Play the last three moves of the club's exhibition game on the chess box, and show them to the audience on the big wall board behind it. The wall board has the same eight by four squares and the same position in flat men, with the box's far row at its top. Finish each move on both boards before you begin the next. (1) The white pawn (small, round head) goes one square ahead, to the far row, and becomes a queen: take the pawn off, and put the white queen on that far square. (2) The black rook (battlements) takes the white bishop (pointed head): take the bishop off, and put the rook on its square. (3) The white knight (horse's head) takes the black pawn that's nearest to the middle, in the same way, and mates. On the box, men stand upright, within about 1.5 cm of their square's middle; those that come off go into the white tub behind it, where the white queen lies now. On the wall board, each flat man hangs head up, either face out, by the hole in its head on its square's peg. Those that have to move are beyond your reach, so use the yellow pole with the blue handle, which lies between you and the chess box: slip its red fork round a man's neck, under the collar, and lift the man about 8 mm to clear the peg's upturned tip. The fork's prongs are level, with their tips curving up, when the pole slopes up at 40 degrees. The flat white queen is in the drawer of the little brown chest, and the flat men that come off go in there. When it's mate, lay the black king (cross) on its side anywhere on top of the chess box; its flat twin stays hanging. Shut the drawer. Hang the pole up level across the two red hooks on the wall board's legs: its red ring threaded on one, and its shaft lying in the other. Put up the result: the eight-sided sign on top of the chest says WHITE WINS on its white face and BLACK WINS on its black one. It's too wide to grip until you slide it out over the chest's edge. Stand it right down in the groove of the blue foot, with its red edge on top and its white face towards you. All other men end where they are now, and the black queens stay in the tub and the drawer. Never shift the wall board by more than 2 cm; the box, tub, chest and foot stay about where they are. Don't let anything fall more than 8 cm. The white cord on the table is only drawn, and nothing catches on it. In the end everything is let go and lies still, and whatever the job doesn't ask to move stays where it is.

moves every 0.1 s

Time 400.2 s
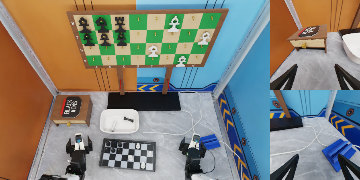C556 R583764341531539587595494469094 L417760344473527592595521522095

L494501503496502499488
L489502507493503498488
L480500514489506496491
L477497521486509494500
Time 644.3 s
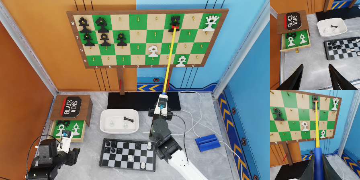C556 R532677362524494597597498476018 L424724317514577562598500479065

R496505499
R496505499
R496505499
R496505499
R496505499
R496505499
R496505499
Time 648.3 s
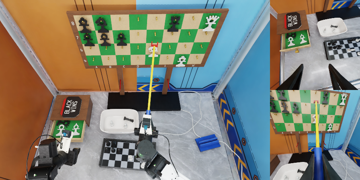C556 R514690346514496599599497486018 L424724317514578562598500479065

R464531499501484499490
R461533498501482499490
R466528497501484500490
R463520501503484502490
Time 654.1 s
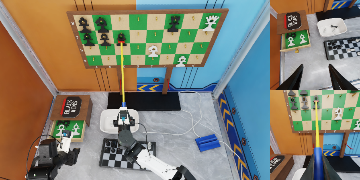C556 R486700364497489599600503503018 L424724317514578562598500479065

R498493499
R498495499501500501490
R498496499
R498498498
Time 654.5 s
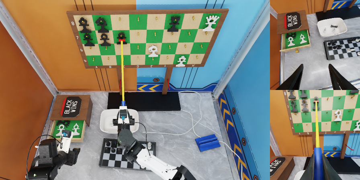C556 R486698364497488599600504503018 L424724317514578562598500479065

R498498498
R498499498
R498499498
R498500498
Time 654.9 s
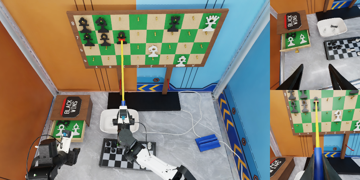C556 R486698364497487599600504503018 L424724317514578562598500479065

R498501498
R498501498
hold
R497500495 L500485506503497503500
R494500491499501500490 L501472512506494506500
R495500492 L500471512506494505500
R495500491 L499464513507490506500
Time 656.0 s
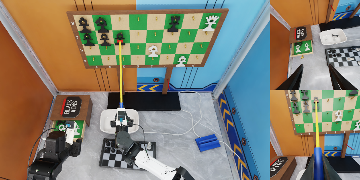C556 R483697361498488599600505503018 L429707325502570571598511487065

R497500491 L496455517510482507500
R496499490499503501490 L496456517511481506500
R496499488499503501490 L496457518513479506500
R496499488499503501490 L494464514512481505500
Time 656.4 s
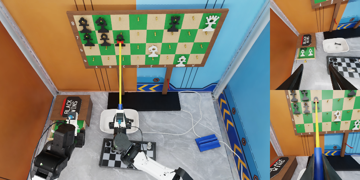C556 R482697359499488599600506502018 L433694331489562578598517500065

R496500487499503501490 L494466515513482504500
R496499486499504501490 L493467515514482503500
R498502478498503500490 L497465517516482502500
R500505471 L499465518518482501500
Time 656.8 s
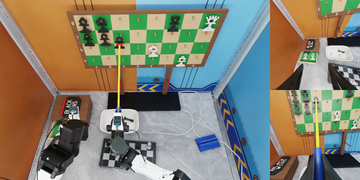C556 R479697354501489599600507500018 L434687336477554581597520513065

R501512462498498498490 L500465521520481500500
R504514456498496498490 L500465522522480499500
R507503463499496500490 L498469517520483498500
R505498464501494502490 L498476516519484498500
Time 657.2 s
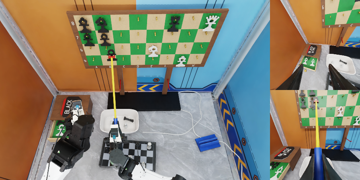C556 R476705343494493600600502506018 L437682342466542585594518528065

R504501464501491502490 L497481515518484497500
R502510461500488500490 L500487516517485497500
R498514458499486500490 L503492518517485497500
R496514457499485500490 L504492518518484497500
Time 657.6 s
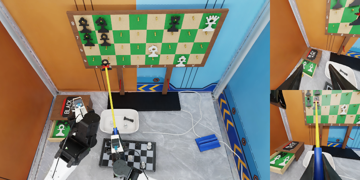C556 R476711332484495598599499516018 L438680347458531585591512540065

R498509465499488502490 L502489515517486497500
R499507468499489502490 L501487512516487496500
R500507469499490503490 L499487510515488496500
R500512464498488502490 L499490505511491497500
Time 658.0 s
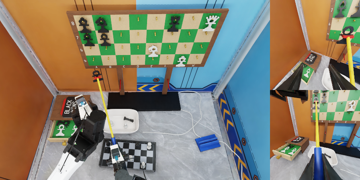C556 R474716323473497596596498527018 L440678351451522584587505549065

R498515459498486501490 L499494502507495498500
R498513463498487501490 L499496499504497499500
R499511465498488502490 L499497498503497499500
R500509468498490502490 L499496498503497499500
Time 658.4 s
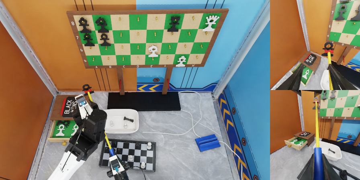C556 R472723312460501592592496540018 L440677352450520584586503551065

R502509470498491502490 L498497498502497499500
R502506474498492502490 L498497498502497499500
R503505479499493502490 L498497498502497499500
R504502483499494503490 L498496498502498500500
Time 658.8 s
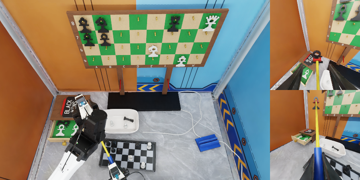C556 R470727305453503588588495547018 L440677352450520584586502551065

R505501485499495503490 L498497498502498500500
R505499486499496503490 L498497498502498500500
R505498487499497503490 L498497498502498500500
R506494492500499504490 L498496498502498500500
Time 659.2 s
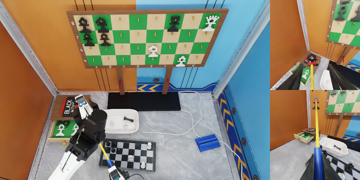C556 R469729302450504586586496551018 L440677352450520584586502551065

R507491497500501504490 L498496498502498500500
R507490500500502505490 L498496498502498500500
R507490499500502504490 L498496498502498500500
R506490499500501504490 L498496498502498500500
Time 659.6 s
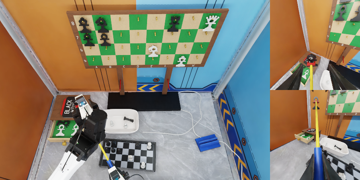C556 R469729302449504586586496551018 L440677352450519584586501551065

R506491499500501504490 L498497498
R506491499500501504490 L498498498
R506491499500501504490 L499499498
R506491499500501504490 L499499498
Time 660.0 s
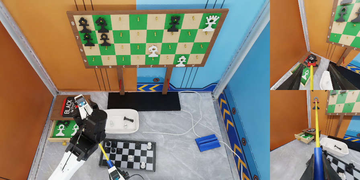C556 R469729302449504586586496551018 L440677352449519584585501552065

R506491499500501504490 L499498498
R506491499500501503490 L499499498
R506493499 L499499498
R504498499 L499499498
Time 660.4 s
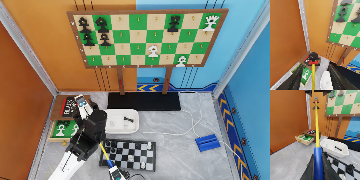C556 R470725302449502586586500551018 L440677352449519584585501552065

R503503500 L499498498
R503505500 L499498498
R503505500 L499498498
R503505500 L499498498
R503505499 L499498499
R503505499 L499498499
R503505500 L499498499
R502505499 L499498499
R502505499 L499498499
R502505499 L494500506500500500496
R502505499 L490502514
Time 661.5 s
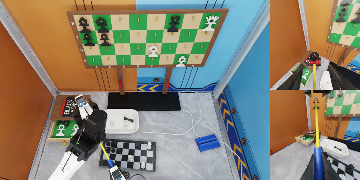C556 R470725302450501586586500550018 L439677352448518584585501552063

R502505499 L487503520500501499492
R502505499 L486505523499501499494
R501503499 L493508521498503500500
L498506520499503500495
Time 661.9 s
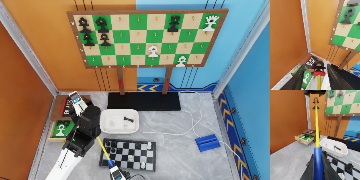C556 R471726302450502587587499550018 L434676356447518583584500554055

L500503518500503500495
L498501517
L497500517500502499500
L498499515
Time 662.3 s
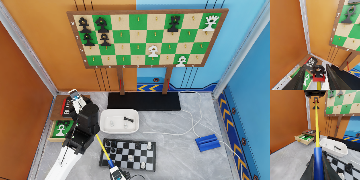C556 R471726302450502587587499550018 L432676359447518583584500554052

L501501512
L502505508499502500500
L502508507498501501500
L502509507
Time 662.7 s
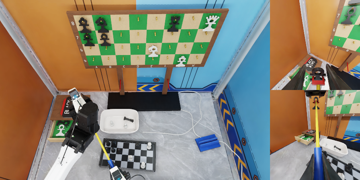C556 R471726302450502587587499550018 L432676360447517583585499553052

L502509507
L502509507
L502509507
L502509507
L502509507
L502508506
L501506505
L500503503
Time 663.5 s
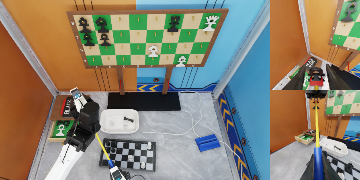C556 R471726302450502587587499550018 L433678361448518583585501553052

hold
hold
hold
L500501501500500500495
L500501500500500500495
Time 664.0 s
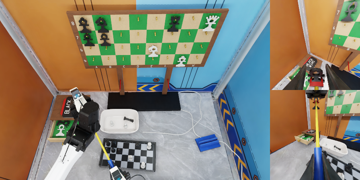C556 R471726302450502587587499550018 L433678361448518583585501553048

L501501500500500500490
L500500500500500500490
L500499500500500500490
L500499500500500500490
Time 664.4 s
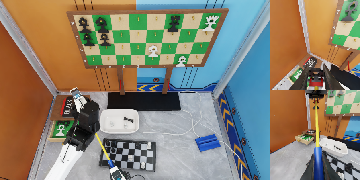C556 R471726302450502587587499550018 L433678362448519583585501553034

L500499500500500500490
L501499500500500500490
L500499500500500500490
L500499500500500500495
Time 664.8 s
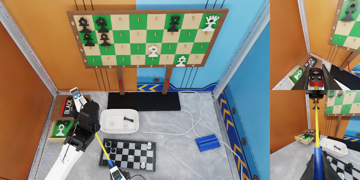C556 R471726302450502587587499550018 L433678362448519583585501553031

L500499500500500500495
L500499500500500500495
L500499500500500500505
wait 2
L498494502
L497489504498500501500
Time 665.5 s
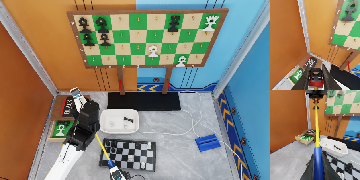C556 R471726302450502587587499550018 L433678362448519583585501553031

L488487511499500500500
L479487517501500500500
L470496504499501500500
L468502491
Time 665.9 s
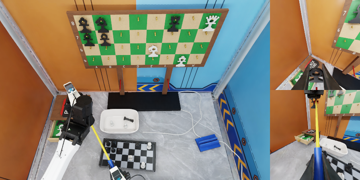C556 R471726302450502587587499550018 L425677366446520582584503555031

L469503480499503500500
L471508476494506500500
R500497501 L473513478488508501500
R500497501 L484514485488507501500
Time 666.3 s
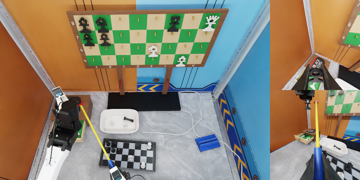C556 R471727301450503587587498550018 L413680361447525581585507553031

R500497501 L493523492484509501500
R500498501 L498527497481511501500
R500498501 L497533498478512500500
R500498501 L494537498476512500500
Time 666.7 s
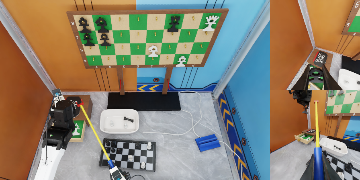C556 R471727301450503587587498550018 L410688360454540579589516543031

R500498501 L496543499475512498500
R500498501 L497547498475513497500
R500498501 L501533497482510497500
R508498508501503501490 L501532496484509496500
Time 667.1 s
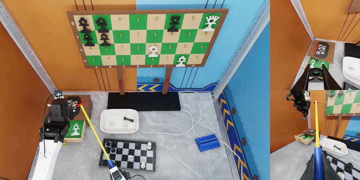C556 R471726301450503587587499550018 L407702360462558571592523530031

R516498516501505501490 L501532497484509495500
R516499515501505501490 L499526498487507496500
R524499522501508500490 L497530498486507495500
R529499525501510499490 L499531498486508494500
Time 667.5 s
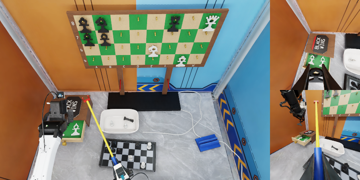C556 R476726306454501589589500546018 L406713360469570564595523521031

R534500527502511499490 L497531498486507493500
R536500530502511498490 L496535498486507492500
R535500530502511498490 L496538498486508491500
R531500528502509498490 L497536497487507491500
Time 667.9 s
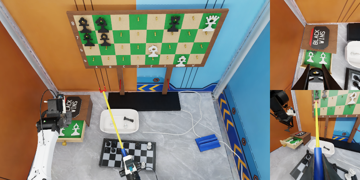C556 R487725315466500594594500534018 L402725360477581554597519513031

R528500525502508498490 L497539498487507490500
R525500522502507498490 L497542497486507489500
R523501520501506497490 L496543497486507489500
R522501520501506497490 L497543497486506489500
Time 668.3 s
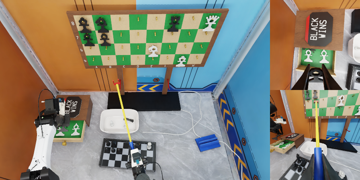C556 R496724323475498597597500525018 L399739360487590542599511506031

R523501521501506497490 L498541498487506490500
R519502518501505497490 L501533499489506491500
R522503521501505497490 L503527498491505493500
R526502524501506497490 L504524498492503495500
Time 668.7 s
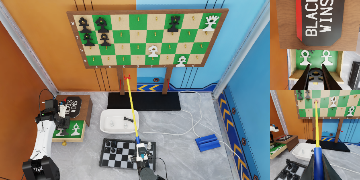C556 R504724329484497599599499516018 L397752360495595531600504501031

R528501526501507497490 L505521497493502496500
R528498528502507498490 L504520497493501496500
R526496529503507498490 L503520497493501497500
R525494530503507498490 L503518497493501497500
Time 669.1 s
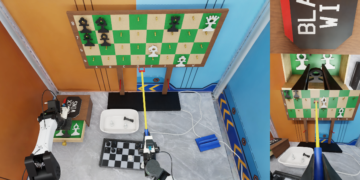C556 R516722338495495600600499505018 L397759360498597525600502500031

R522494534503508498490 L503517497494500497500
R517495538503508499490 L503515496494500498500
R507497530502505498490 L503509496496500498500
R500497526501504499490 L503505496497500498500
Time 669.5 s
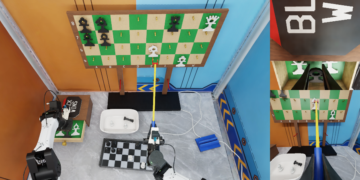C556 R523720348506493600600500494018 L398763360499598521600501500031

R493495524501504500490 L503501496
R490493527502505501490 L503500496
R490496528501506500490 L503500496
R494505518499503498490 L503501496498500499516
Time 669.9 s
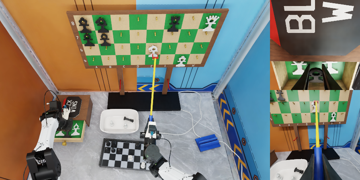C556 R520717354509490599600503491018 L398763360499598521600501500033

R496510509498501497490 L503501496498500499516
R498512504497500496490 L502501497498500499511
R498511504497500496490 L502501497
R498511504497500496490 L503492494500500499500
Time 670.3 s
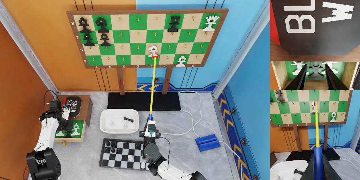C556 R519716355510489599599503491018 L398763360499598521600501500046

R498511504497500496490 L504484491501500499500
R498511504497500496490 L504470493506500500500
R498511504497500496490 L504455494511500501500
R498511504497500496490 L510450485514502501500
R499510504498500497490 L517453477514503500500
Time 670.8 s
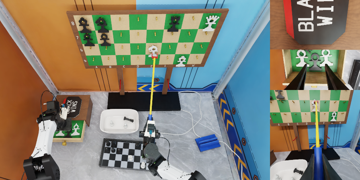C556 R519718355510490599600501490018 L399754357498596529600502499046

R499507503 L520464473511504499500
R500503502 L523471472510505499506
L524475472510506498506
L527477469510507498500
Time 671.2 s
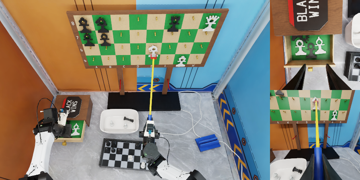C556 R519719355510491599600500490018 L404746347500593537600501496051

L527474470512507498505
L527473470512507498505
L526474470511507498500
L526476469510507498500
